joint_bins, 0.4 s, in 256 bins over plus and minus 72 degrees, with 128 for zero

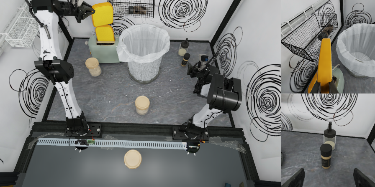R joints -17 93 24 57 -24 -5, 405 -350 142, 97 15 -19, 15 -99 1, 79. L joints 7 123 153 -70 55 50, 492 227 417, 53 -76 -37, -85 -48 -23, 12. Camera -199 -24 863, 47 1 -88, 3 -100 1

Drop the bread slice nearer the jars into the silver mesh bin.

128 128 128 128 127 128 219 96 117 115 143 95 103 32
